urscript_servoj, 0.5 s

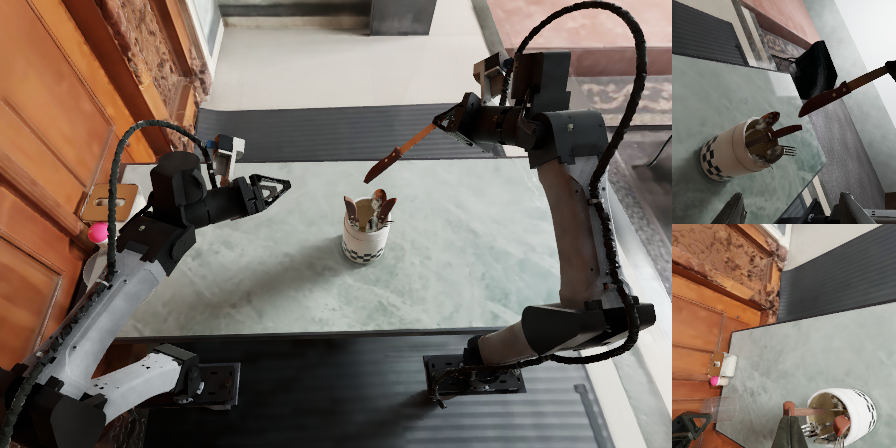R joints 5 86 109 -62 -28 29, 366 -201 403, 65 52 -55, 8 -77 -64, 2. L joints -21 63 58 -16 35 -41, 289 94 318, 50 -81 -30, -36 -51 78, 56. Camera -132 10 892, 51 -3 -86, -4 -100 1
servoj([0.0867, 1.4928, 1.9015, -1.0812, -0.4821, 0.5122]) # right
rq_move(251) # right
servoj([-0.3717, 1.1064, 1.0048, -0.2818, 0.6159, -0.7239]) # left
rq_move(102) # left

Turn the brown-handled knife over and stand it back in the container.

servoj([0.0715, 1.2156, 1.3468, -0.4696, -0.6767, 1.0272]) # right
rq_move(255) # right
servoj([-0.3458, 1.0175, 0.7724, 0.1577, 0.6584, -1.2512]) # left
